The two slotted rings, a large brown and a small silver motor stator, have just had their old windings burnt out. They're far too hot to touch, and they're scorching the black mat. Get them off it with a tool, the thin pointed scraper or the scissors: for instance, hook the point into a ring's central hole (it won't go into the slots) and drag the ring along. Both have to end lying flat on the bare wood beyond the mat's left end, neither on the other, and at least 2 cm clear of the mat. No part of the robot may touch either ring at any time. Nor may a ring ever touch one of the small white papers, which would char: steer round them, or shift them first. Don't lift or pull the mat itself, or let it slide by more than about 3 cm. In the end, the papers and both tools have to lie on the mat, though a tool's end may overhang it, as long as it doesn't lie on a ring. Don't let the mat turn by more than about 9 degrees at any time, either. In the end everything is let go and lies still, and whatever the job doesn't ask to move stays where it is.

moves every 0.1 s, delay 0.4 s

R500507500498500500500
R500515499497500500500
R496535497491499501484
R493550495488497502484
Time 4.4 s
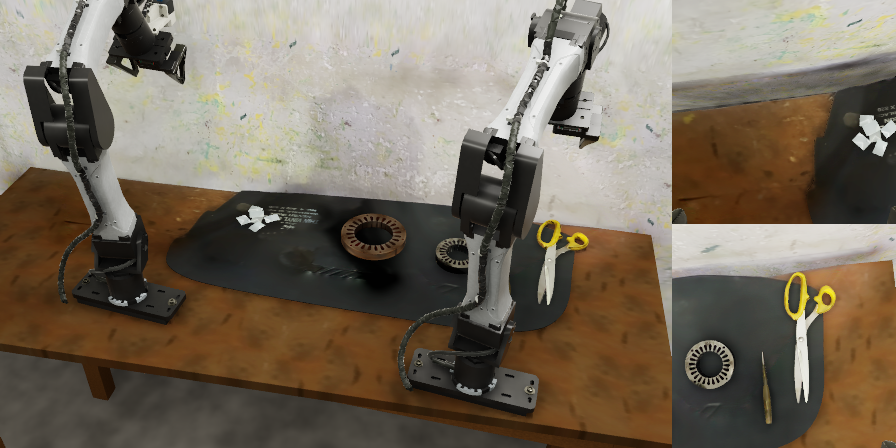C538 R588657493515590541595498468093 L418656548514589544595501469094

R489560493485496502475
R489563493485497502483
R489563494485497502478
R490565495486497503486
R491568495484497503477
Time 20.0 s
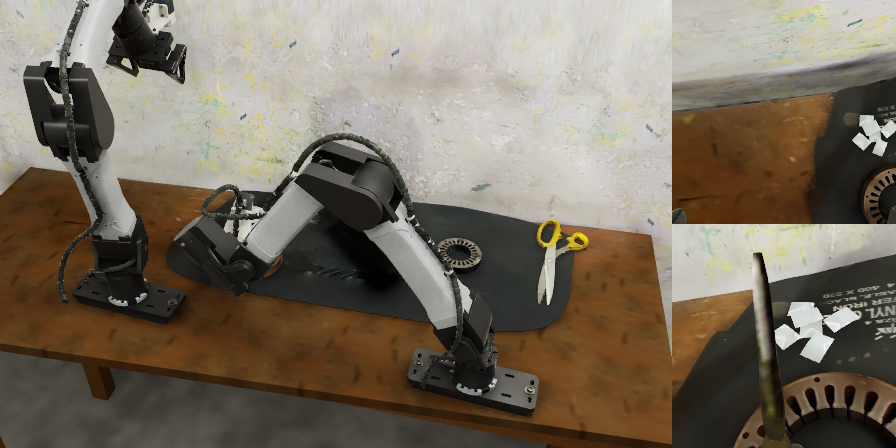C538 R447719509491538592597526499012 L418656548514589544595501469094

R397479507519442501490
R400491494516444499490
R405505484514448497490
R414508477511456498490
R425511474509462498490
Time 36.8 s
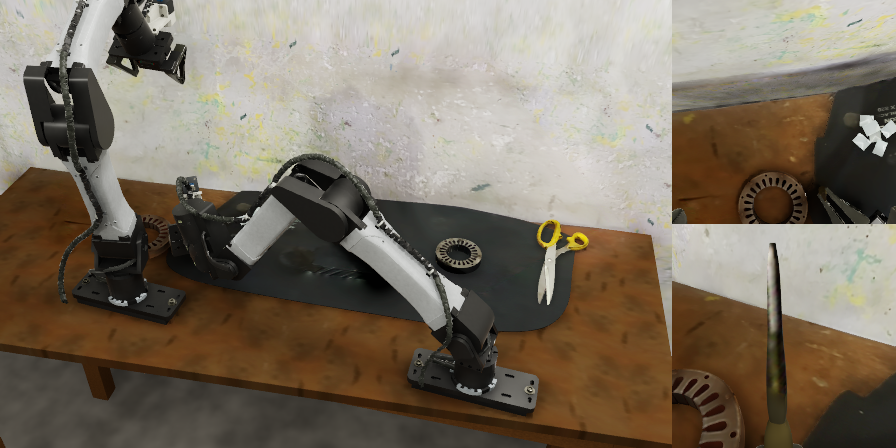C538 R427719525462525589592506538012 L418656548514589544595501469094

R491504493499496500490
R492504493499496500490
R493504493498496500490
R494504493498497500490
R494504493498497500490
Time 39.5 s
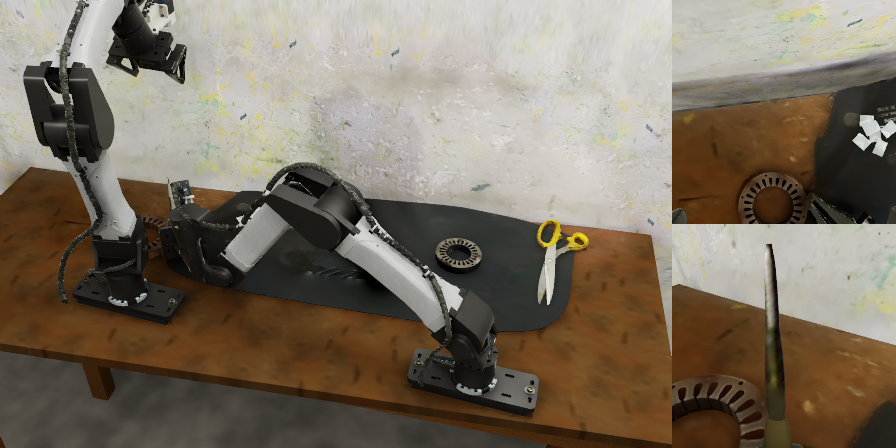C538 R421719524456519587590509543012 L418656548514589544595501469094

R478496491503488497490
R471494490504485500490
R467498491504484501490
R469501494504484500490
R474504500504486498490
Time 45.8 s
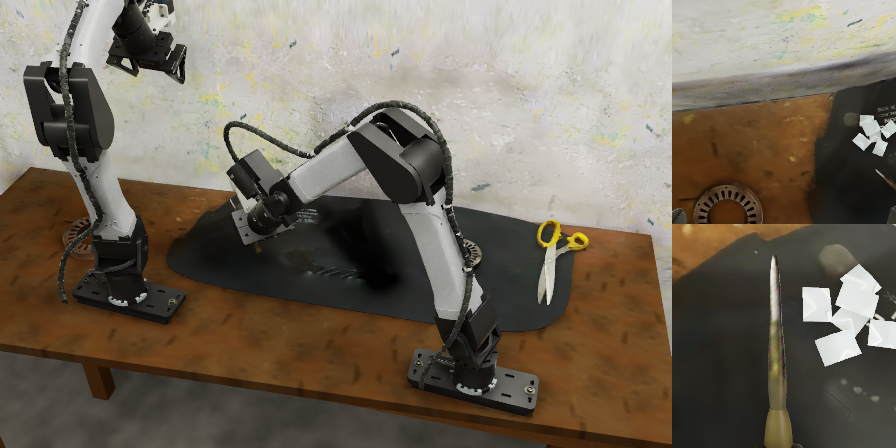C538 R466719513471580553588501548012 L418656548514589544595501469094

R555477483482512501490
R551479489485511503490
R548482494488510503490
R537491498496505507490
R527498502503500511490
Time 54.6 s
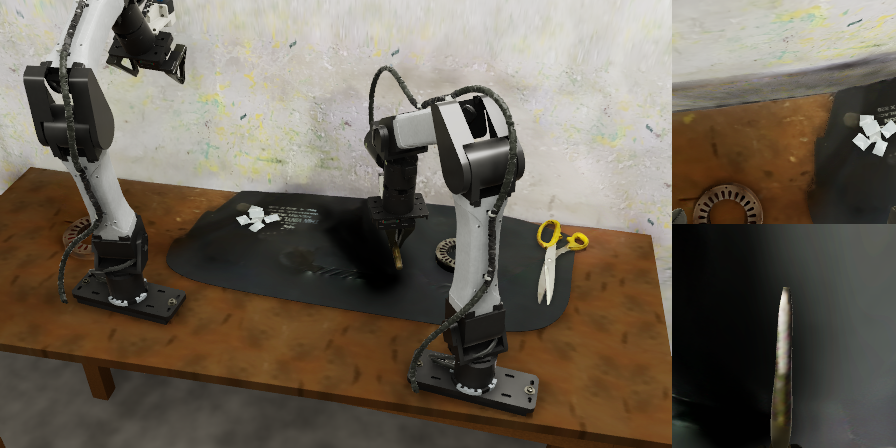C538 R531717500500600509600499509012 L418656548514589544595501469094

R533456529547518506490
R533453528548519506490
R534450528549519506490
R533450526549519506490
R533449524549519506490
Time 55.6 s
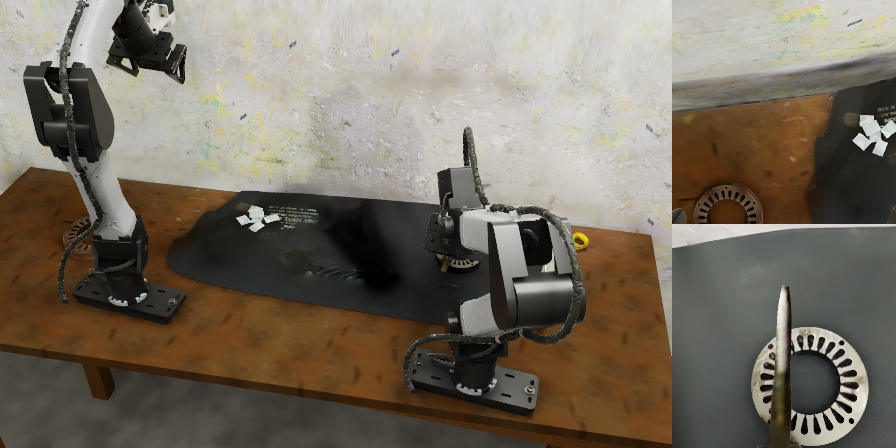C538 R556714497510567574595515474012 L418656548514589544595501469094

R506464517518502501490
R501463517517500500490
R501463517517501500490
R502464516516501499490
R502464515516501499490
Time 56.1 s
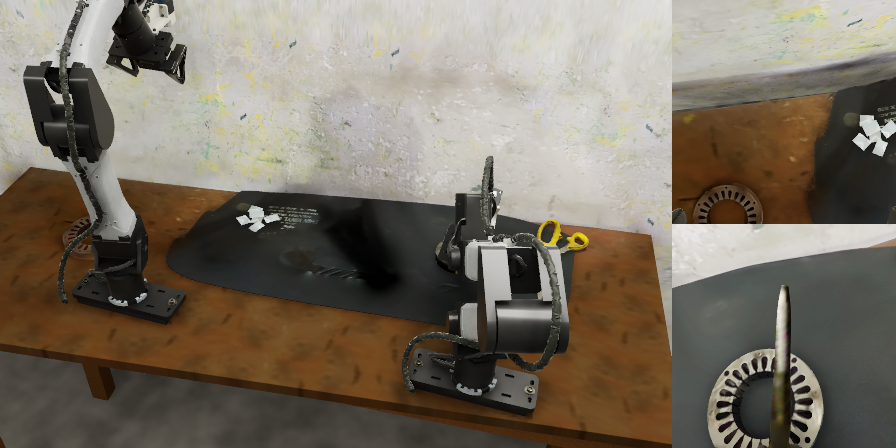C538 R562715496515558580592521467012 L418656548514589544595501469094

R502468513514501499490
R502473511511501499490
R502481509508501500490
R502487506505501500490
R502490504503501500490
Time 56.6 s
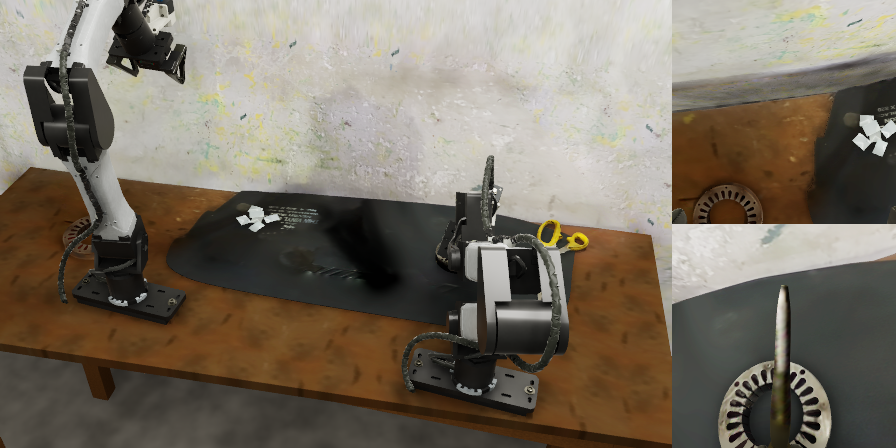C538 R562711498515552584592523469012 L418656548514589544595501469094

R502494502
R502498501
R501501499
R500502499
R500502499
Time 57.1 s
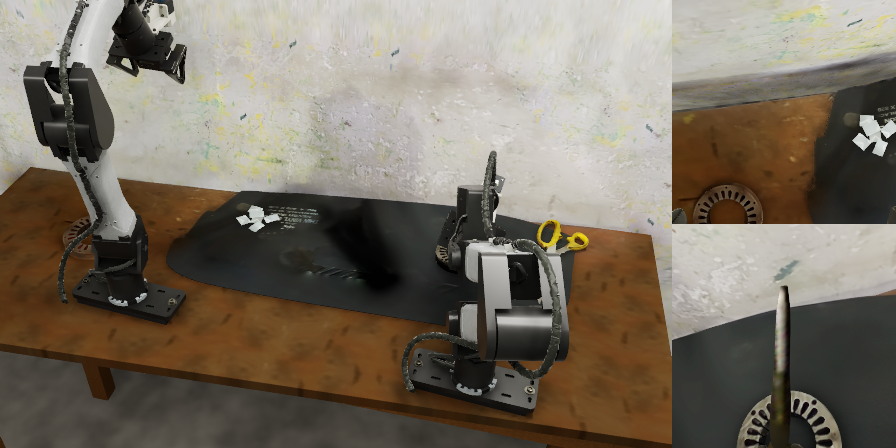C538 R562706500515547587592525471012 L418656548514589544595501469094

R500502499
R499502499
R499502499
R500502499
R499502499
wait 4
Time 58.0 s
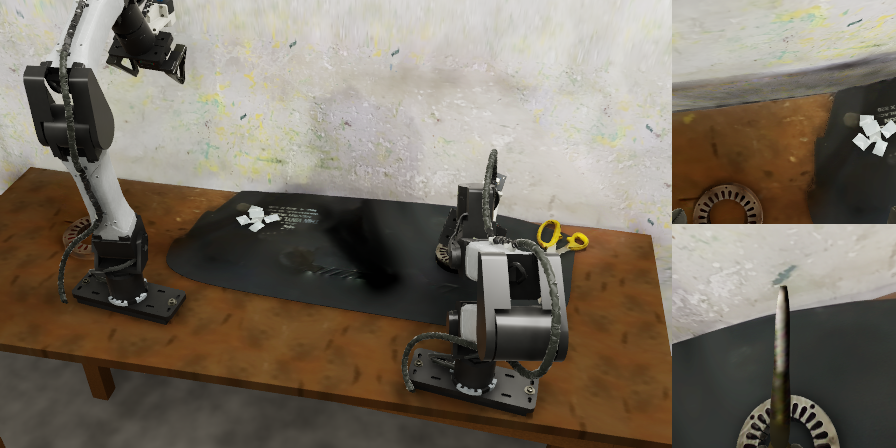C538 R562706500516547587592524470012 L418656548514589544595501469094

hold
R500492510504499500490
R500484520508498501490
R502488530510498502490
R504495536509498502490
R504506528508499501490
R502509521508499500490
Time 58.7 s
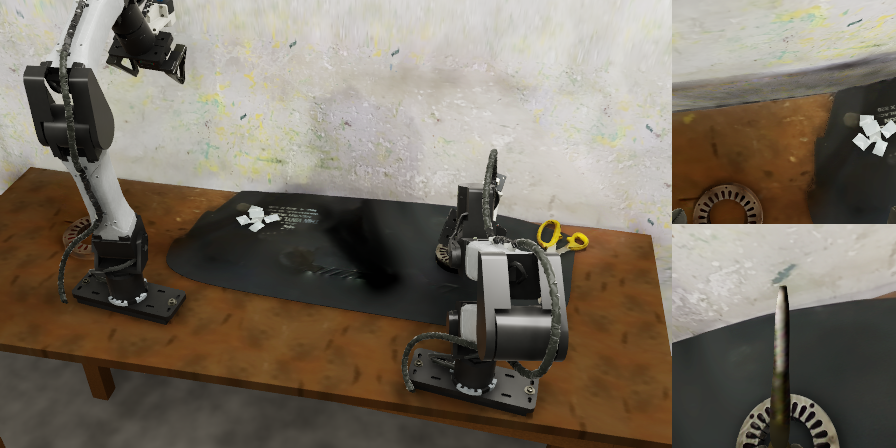C538 R563706503516546587592525470012 L418656548514589544595501469094

R500510511509499500490
R500517503507499500490
R500522496502500500490
R500518495501501500490
R498506497502502500490
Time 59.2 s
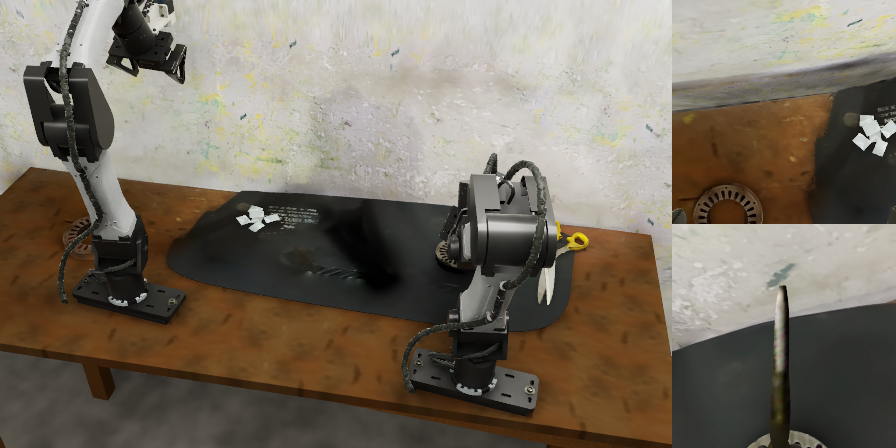C538 R565713511516547587591526469012 L418656548514589544595501469094

R497505494500503501490
R493504493499503501490
R489503493
R481504494498500501490
R475505494498499501490
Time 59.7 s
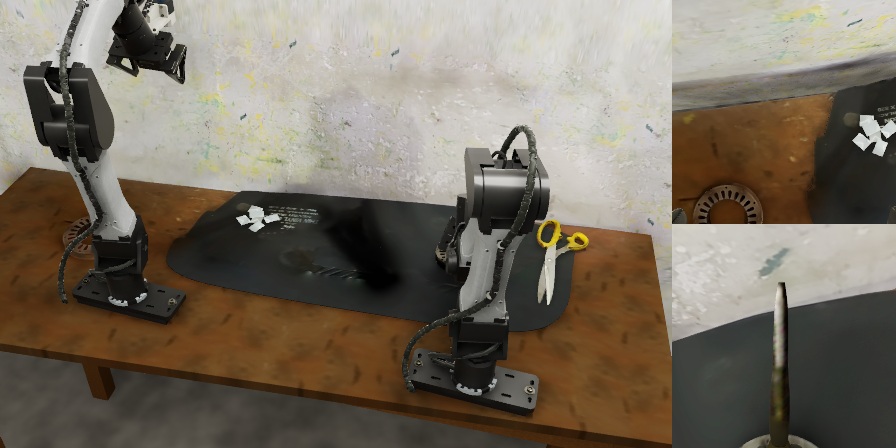C538 R565719511518546587591526467012 L418656548514589544595501469094

R473506495498499502490
R469507497499496505490
R453506497500495506490
R442505497500495506490
R425503497501493506490
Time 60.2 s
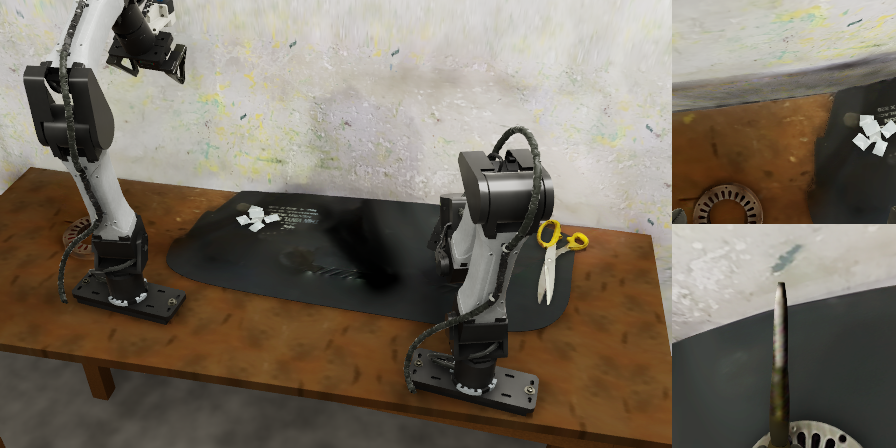C538 R559718510521546586590525465012 L418656548514589544595501469094

R421503496501495506490
R422504493502498506490
R423505491502500505490
R426506489502502504490
R427507489501503504490
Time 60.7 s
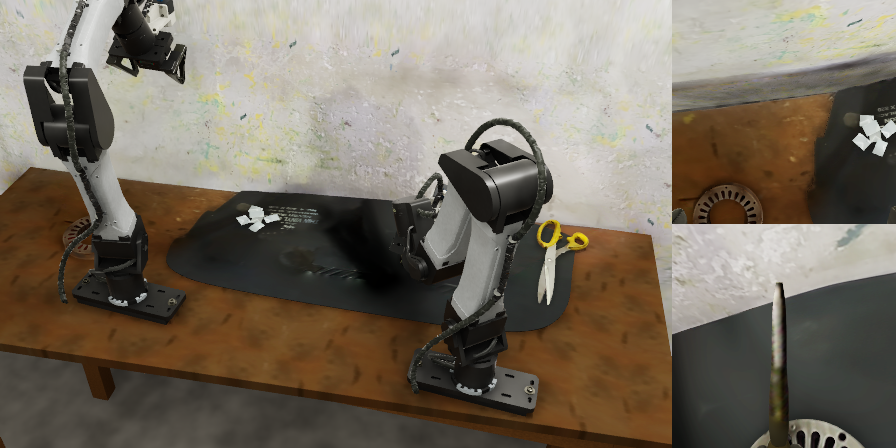C538 R536718510514545588593526473012 L418656548514589544595501469094

R426507487500503504490
R427508486500504503490
R428509486499504503490
R432508488499505502490
R432507492499503501490
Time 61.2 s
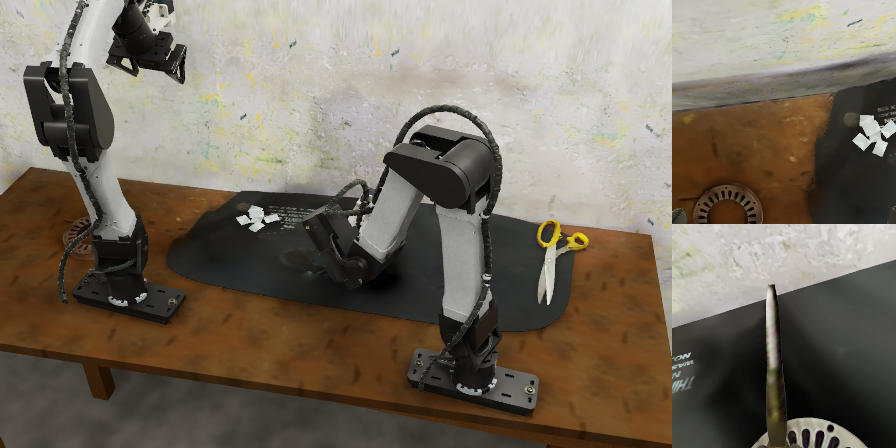C538 R504718509515540591593526474011 L418656548514589544595501469094

R428506495500501501490
R420507503500494503490
R413508511499489504490
R417505520501482503490
R420501527504478503490
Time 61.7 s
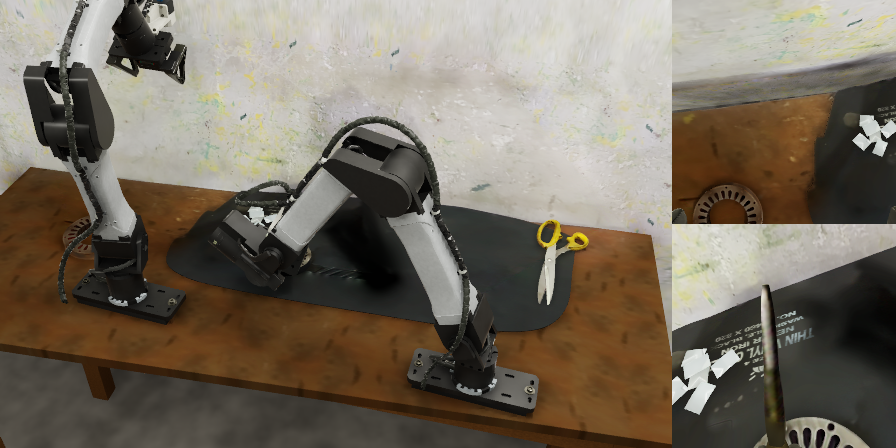C538 R472717508516538591591530472011 L418656548514589544595501469094

R430499530507474500490
R434497534509471499490
R439497534510470498490
R441497533510468497490
R443498529510467496490
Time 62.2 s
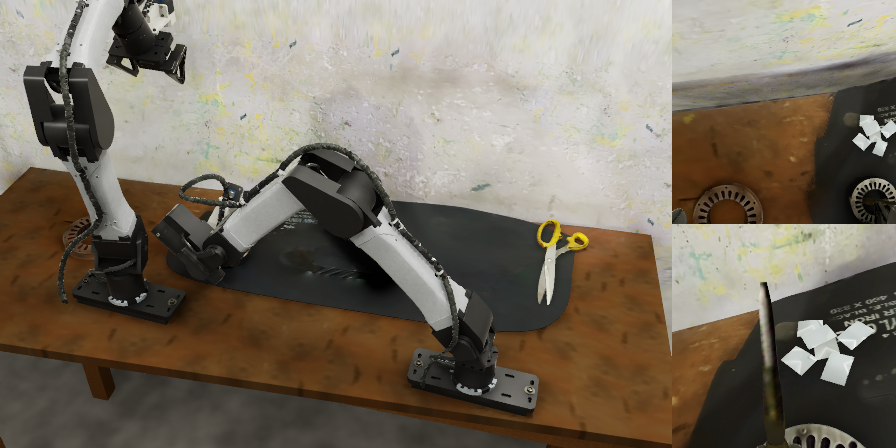C538 R444717516501535594595530488012 L418656548514589544595501469094

R444499525510466494490
R445504520510464493490
R445509516510462491490
R446516512509460490490
R448521509508459488490
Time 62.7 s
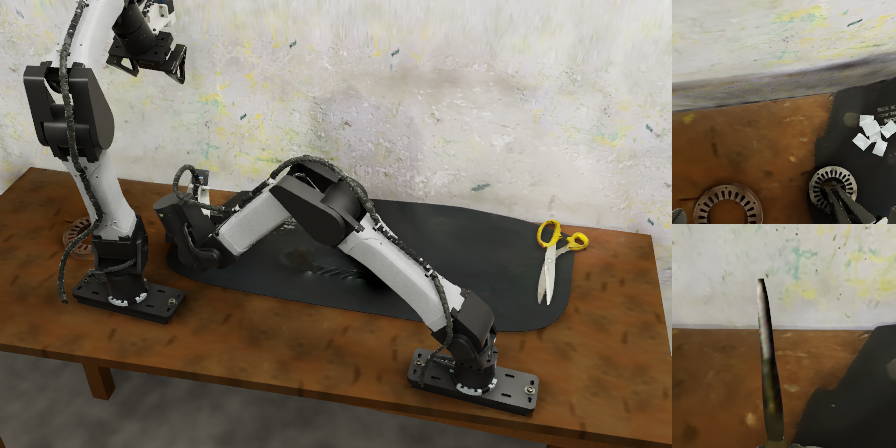C538 R427717530476527593596522519012 L418656548514589544595501469094

R451522508507460489490
R454524507506462489490
R464524505505469490490
R473524504504476491490
R482523499501485494490
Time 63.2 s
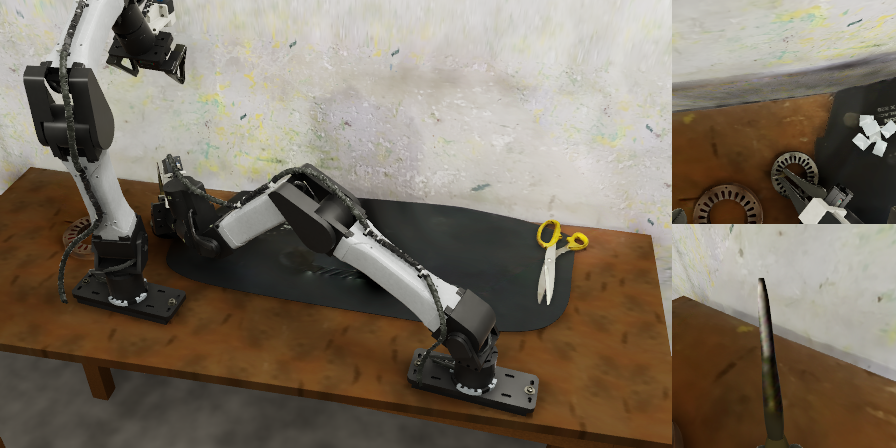C538 R410717540443520580582510556012 L418656548514589544595501469094

R488521497499493496490
R493518495499496497490
R496513495500497499490
R499510496500499500490
R500506496500501502490
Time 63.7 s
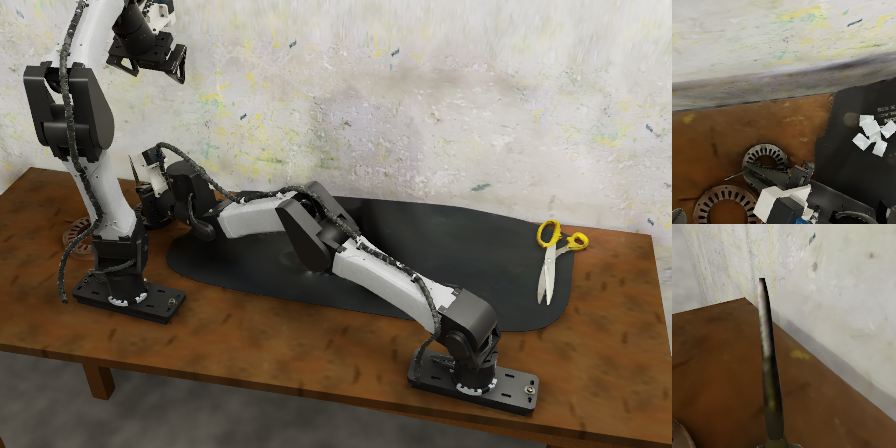C538 R399716545426517566567504574011 L418656548514589544595501469094

R506509493498502499490
R512511490497504497490
R509505490497503497490
R505504492498502497490
R501504494
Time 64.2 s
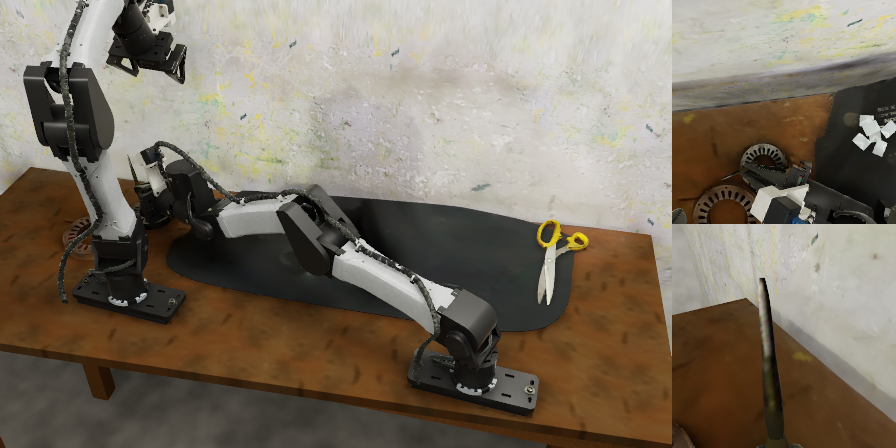C538 R400718545427517566568504574011 L418656548514589544595501469094

R500504494
R500504494
R500504495
R500504495
R499504496
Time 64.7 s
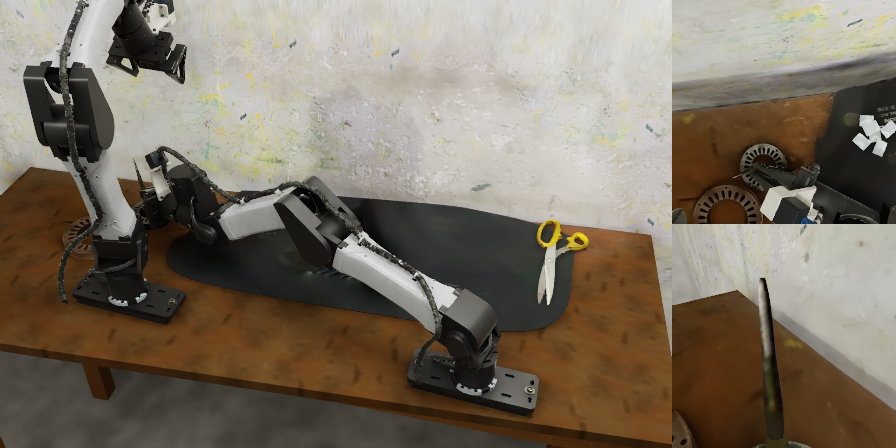C538 R402718544429518568570504571011 L418656548514589544595501469094

R499504496
R499504497
R499504497
R499504498
R499504498
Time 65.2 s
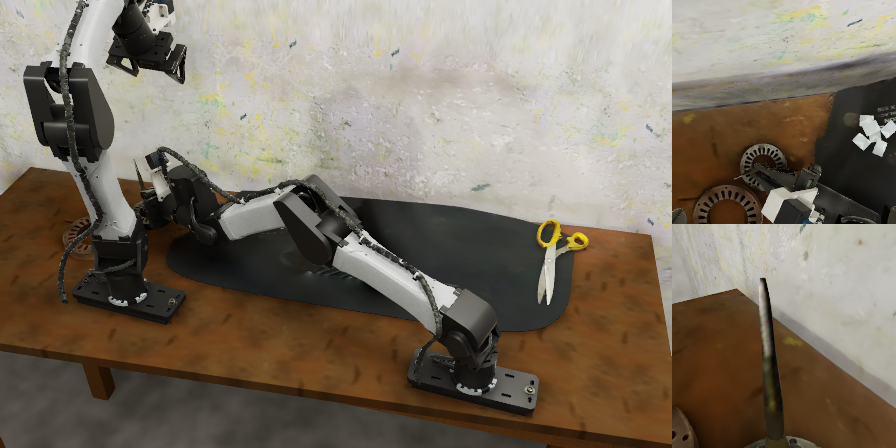C538 R403718544430519568570504571011 L418656548514589544595501469094

R499504498
R499504498
R499503499
R499503499
R499503499
R499503499
R499503499
R499503499
R499503499
R499503499
R499502499
R499502499
R500499499499499499490
R500496499498499498490
R501482498
R501469499
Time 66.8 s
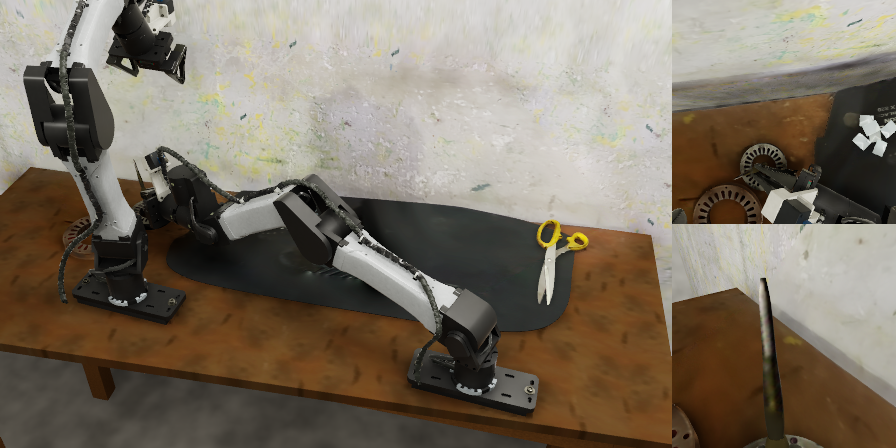C538 R403718543430520568570504571011 L418656548514589544595501469094

R502455500499500499490
R504440503
R521439500496504501490
R536441497491506499490
R558459488483509493490
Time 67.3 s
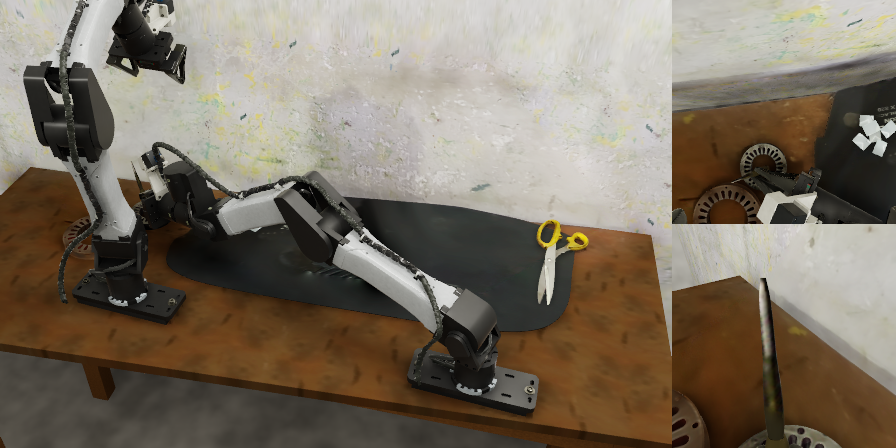C538 R402717541431530565569502572011 L418656548514589544595501469094

R570474484479510490490
R579491479475511486490
R584504481474512483490
R586508481473512482490
R587509478472512482490
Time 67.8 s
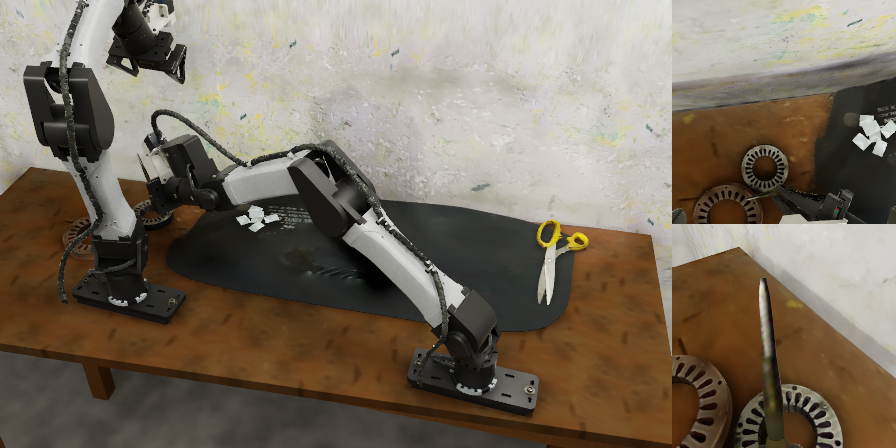C538 R415707532438550560572506569011 L418656548514589544595501469094

R586506476472512482490
R584504474473511482490
R583504473473511482490
R584505471473511481490
R583506471473510481490
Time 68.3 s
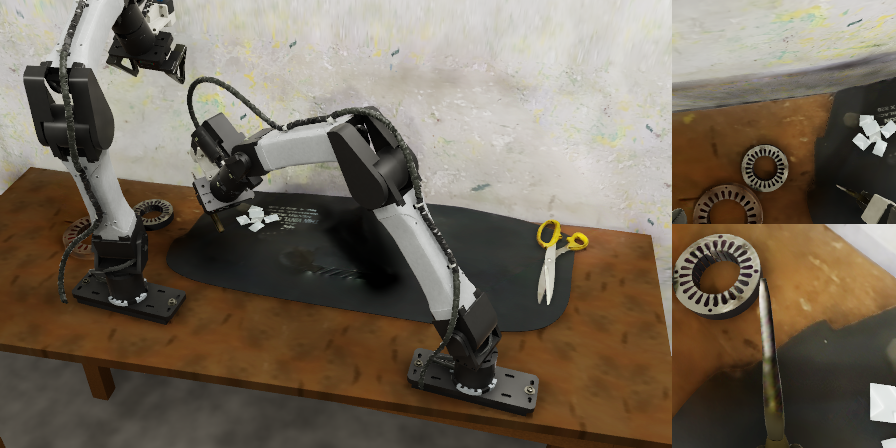C538 R446711520463583541582509556011 L418656548514589544595501469094

R582505472473510482490
R574506477476510484490
R567506482478509486490
R547512491486507491490
R531519499493504496490
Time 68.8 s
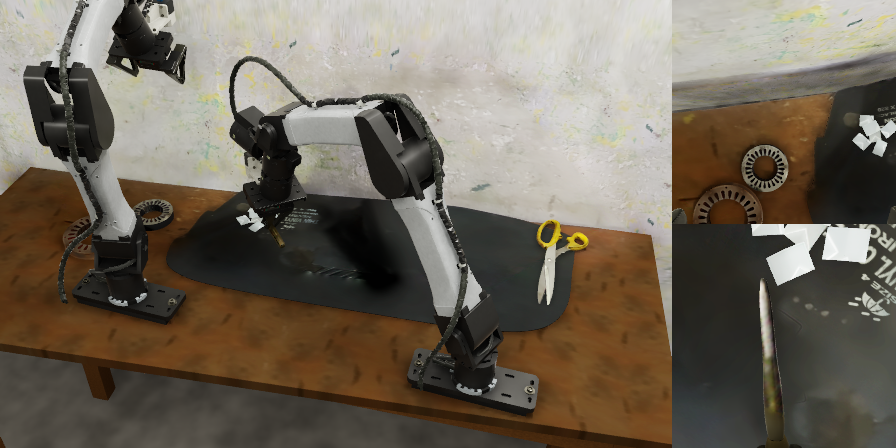C538 R475714509491599511590504543011 L418656548514589544595501469094

R518528503498502499490
R509532507
R504531512503500502490
R502530513503500502490
R503526512
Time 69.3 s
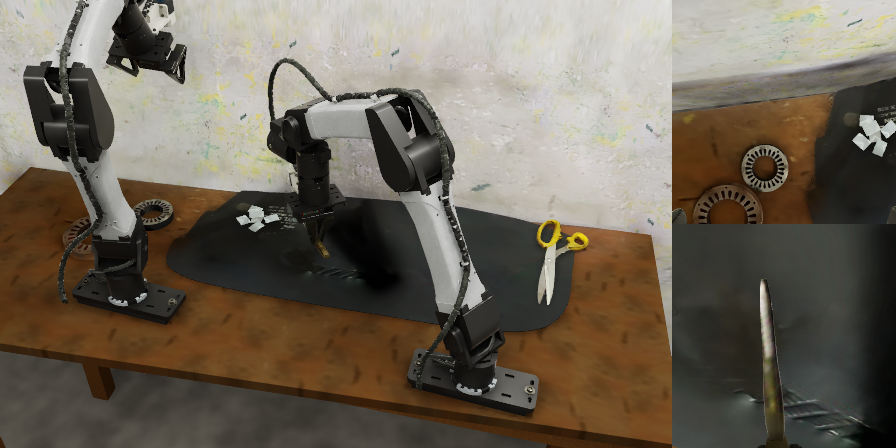C538 R493720502505599491594499534011 L418656548514589544595501469094

R506522509501501500490
R506516509
R505511510
R505510510
R505510509
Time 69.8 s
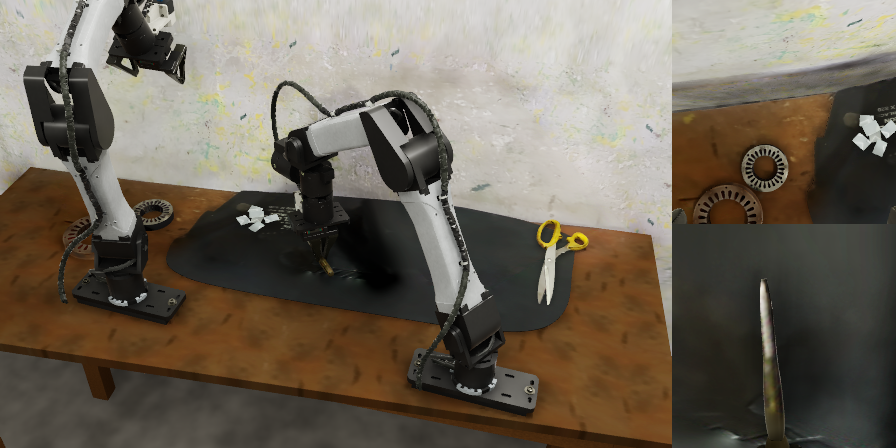C538 R493728502505599491594499534011 L418656548514589544595501469094

R506510509
R506510509
R505508508
R504506506
R504506505
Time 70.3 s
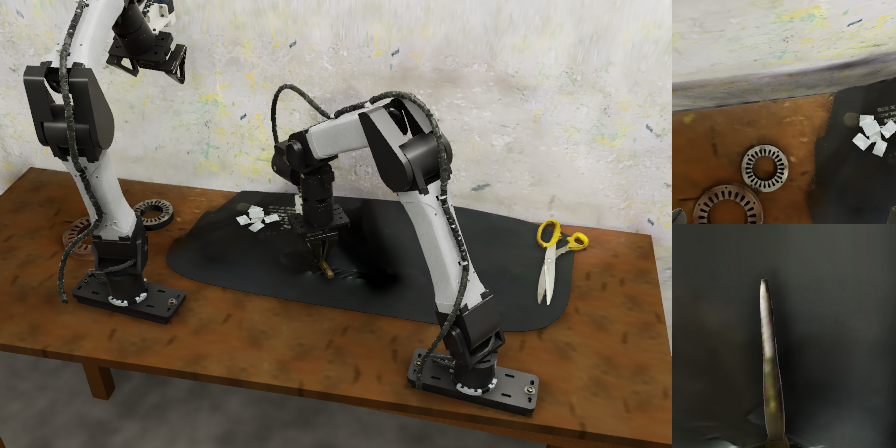C538 R493728502504600491594499534011 L418656548514589544595501469094

R504506504
R504506504
R504505504
R503505504
R503504504
